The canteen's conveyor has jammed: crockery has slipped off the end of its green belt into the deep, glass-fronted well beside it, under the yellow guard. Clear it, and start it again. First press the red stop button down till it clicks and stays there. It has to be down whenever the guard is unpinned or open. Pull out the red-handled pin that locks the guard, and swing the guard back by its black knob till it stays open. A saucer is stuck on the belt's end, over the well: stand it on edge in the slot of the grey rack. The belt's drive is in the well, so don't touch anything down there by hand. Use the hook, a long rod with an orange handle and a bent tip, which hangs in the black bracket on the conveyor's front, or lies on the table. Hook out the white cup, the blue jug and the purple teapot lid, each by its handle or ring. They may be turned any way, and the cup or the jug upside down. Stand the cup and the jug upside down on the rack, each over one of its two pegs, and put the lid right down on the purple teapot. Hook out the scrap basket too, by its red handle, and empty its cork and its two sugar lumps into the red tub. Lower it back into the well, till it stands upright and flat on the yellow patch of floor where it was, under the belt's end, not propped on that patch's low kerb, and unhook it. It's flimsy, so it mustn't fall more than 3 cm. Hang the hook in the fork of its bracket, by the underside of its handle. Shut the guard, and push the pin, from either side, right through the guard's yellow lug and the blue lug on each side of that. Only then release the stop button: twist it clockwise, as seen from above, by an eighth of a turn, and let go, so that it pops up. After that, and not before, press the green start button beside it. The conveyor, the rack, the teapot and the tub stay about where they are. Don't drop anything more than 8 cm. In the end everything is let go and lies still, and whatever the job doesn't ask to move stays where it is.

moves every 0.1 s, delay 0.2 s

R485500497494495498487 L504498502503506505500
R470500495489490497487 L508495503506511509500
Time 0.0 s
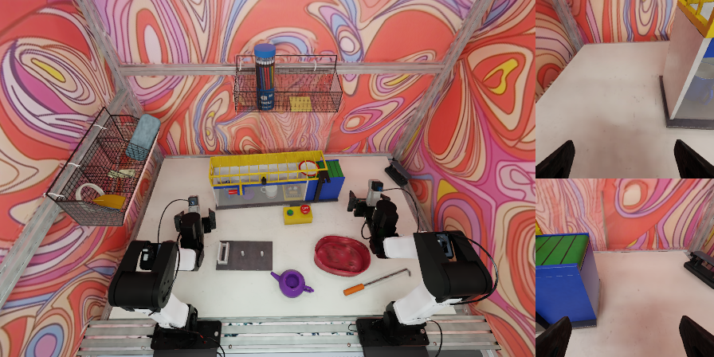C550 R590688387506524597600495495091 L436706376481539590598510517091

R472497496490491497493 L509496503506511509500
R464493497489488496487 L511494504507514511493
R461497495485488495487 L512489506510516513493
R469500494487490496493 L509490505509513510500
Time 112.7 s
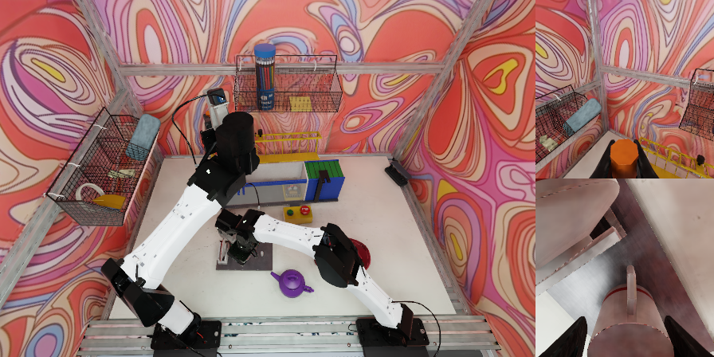C550 R478717339488599511553498585065 L466599379448502585585500552017

R500497501
R500498501
R500498501
R500498501
R500498501
R500498501
R500498501
R500498501
R499498501
R499498501
R499498501
R499498501
R500484500
R502471499
R505463501501499502500 L499511511500505501490
R509461501501499503500 L498521522500511503490
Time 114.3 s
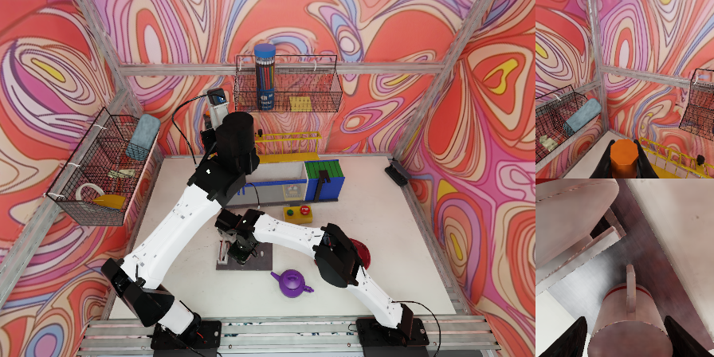C550 R478717339488599511553497585065 L466599379448502585585500552017

R511462503502499503500 L497528530500515503490
R514468509504499507500 L499525534502518503490
R517475516507499510500 L503520534504520502490
R521481522508499512500 L505516533505521502490
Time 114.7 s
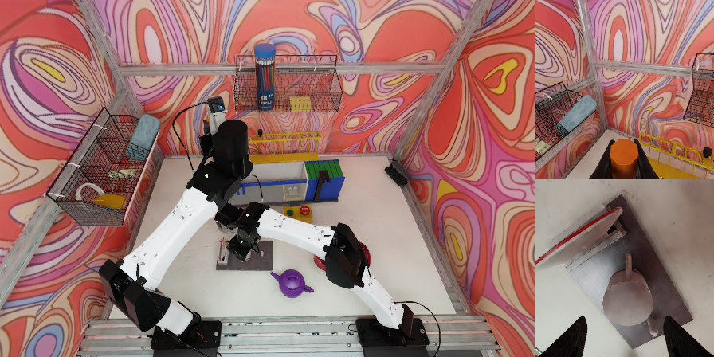C550 R478705339485598512553497585065 L464607383452503588588505548017

R512482529510498516505 L506513534505522502490
R503483531512497520506 L506511535506523502490
R498487528512497519500 L507509533505522502490
R494490528513496521500 L507517532505521502490
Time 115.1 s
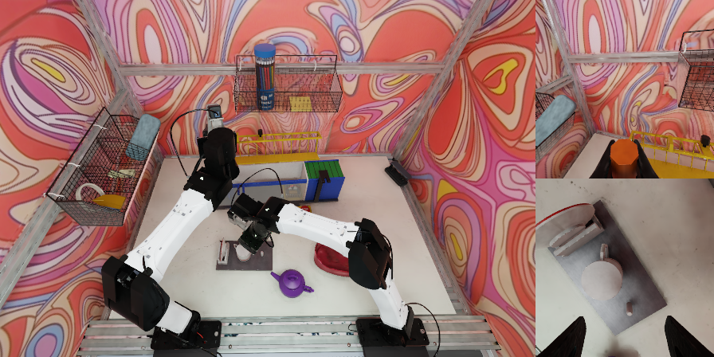C550 R487697344475595520554496584069 L462619395469504595595509531017

R489489530514496523500 L509525533504520503490
R488490526512496520500 L509525528503517503490
R486489528512496521505 L508530521503512502490
R485487528513496522505 L506530511504508501490
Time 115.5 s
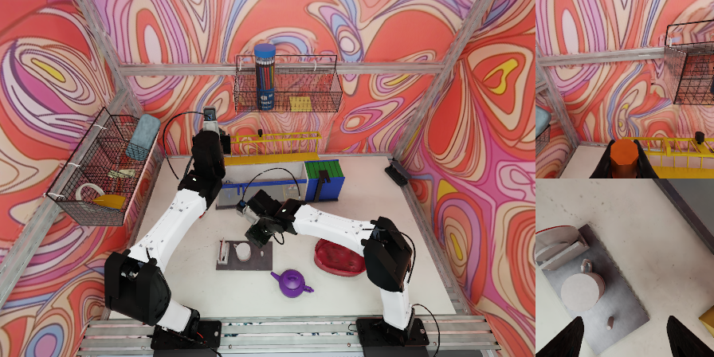C550 R489696350463588528554496584071 L460625402483503599598509516017

R488489524512496521500 L503526507505505500490
R487489526513496521500 L499527506506503500490
R484488527515496523500 L496527506507502500490
R484487525514496522500 L496525506506501500490
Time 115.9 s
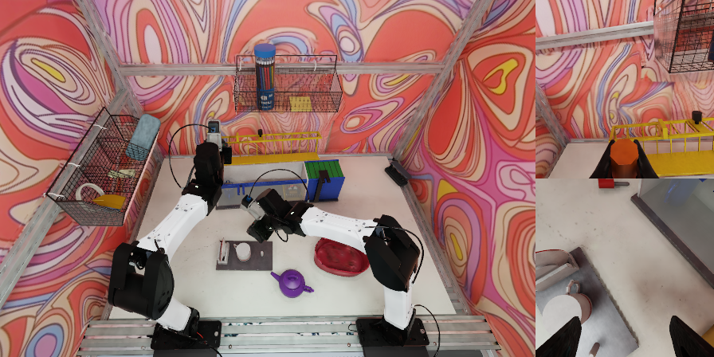C550 R488697357449578537554496584075 L461639405493506600599511507017

R480492527515496523500 L498514507506501500490
R477496528515496523500 L500499506506501500490
R478504524513496520500 L500490505507501499490
R482514519510497516507 L499490504506500500490
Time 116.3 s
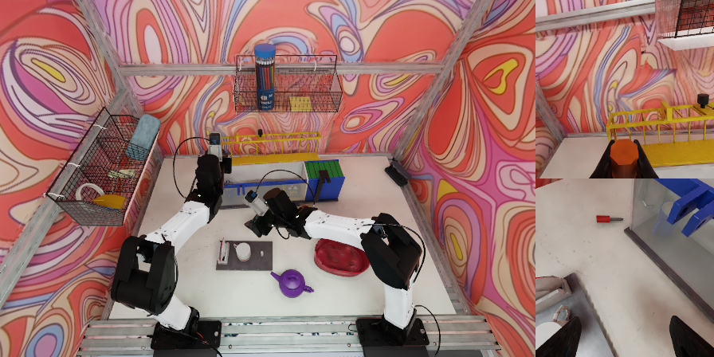C550 R486695363437565543554496584075 L460650405493506600599512506017

R485513515509497513507 L499493504505500500490
R486509513508497512500 L499495504504500500490
R489507511507498511500 L499498504
R492508510505498509500 L499501504
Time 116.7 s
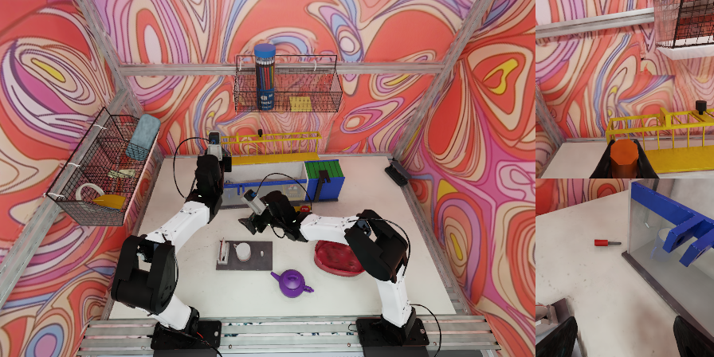C550 R481696369427548549553495584082 L461647406494502600599510506017

R493509509504498508500 L500501502
R494510508504498507500
R494511508504499507500
R494509508504499507500
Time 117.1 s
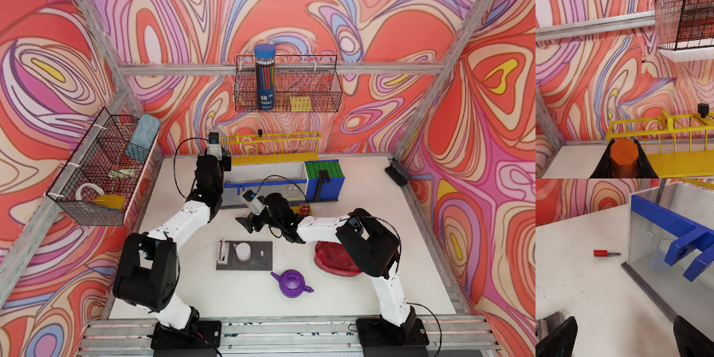C550 R478697371424541550553495585082 L460647407494500600599511506017

R496506506503499506500
R497503505502499505500
R498501504502499504500
R499502504501499503500
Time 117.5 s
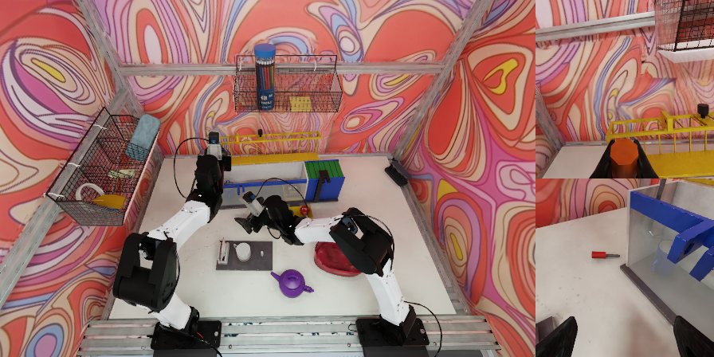C550 R477700373423537551553495585082 L460647407494500600599511506017

R499504503501499503500
R499504503501498503500
R499504503
R500504502
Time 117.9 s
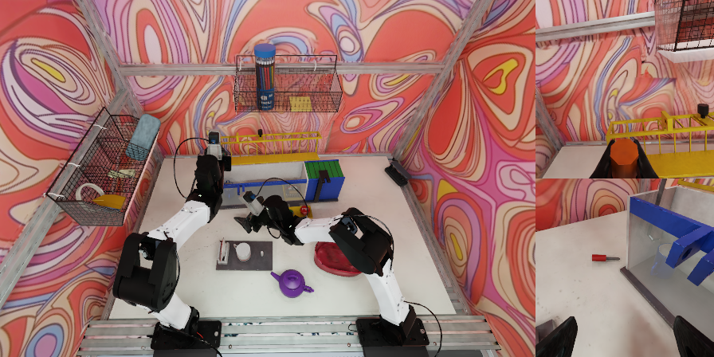C550 R477699373422536551553495585082 L460647407494500600599511506017

hold
hold
hold
hold
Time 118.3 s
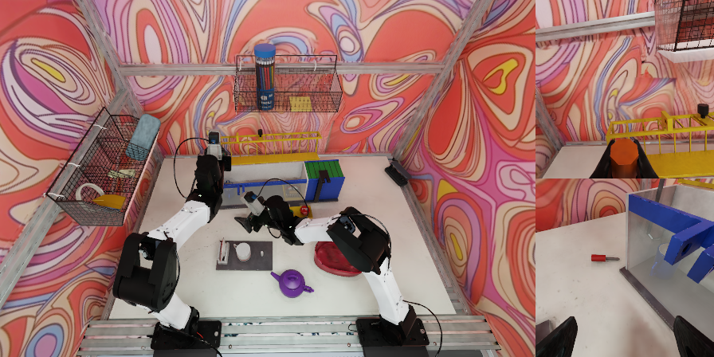C550 R477700374421534550552495585082 L460647407494500600599511506017

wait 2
L500509500
L500517500
L500518500
L500523500
